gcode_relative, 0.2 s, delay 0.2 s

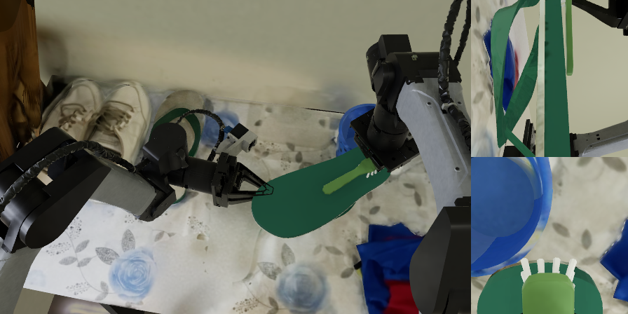R 424 -248 134, 10 -9 -99, -77 -64 -2, 25. L 348 -68 104, -9 -100 -2, -8 -1 100, 10. Camera -8 -74 799, 51 9 -85, 16 -99 0

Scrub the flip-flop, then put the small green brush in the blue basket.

T1 G91 G1 X0.6 Y0.6 Z-1.3 A-0.2 B0.3 C0.1 S0.0
T2 G91 G1 X0.0 Y0.0 Z0.0 A0.0 B0.0 C0.0 S0.0
